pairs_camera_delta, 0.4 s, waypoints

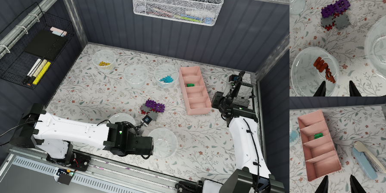R 337 6 786, 13 -23 96, 97 24 -8, 35. L -46 157 755, 14 -4 99, 74 67 -8, 35. Camera 864, 0 -53 -85

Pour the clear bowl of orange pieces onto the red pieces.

R: position x=+0 y=+0 z=+0 grip=+1 | L: position x=-4 y=-1 z=+6 rotation rx=+0.6 ry=+1.7 rz=-2.0 grip=+1
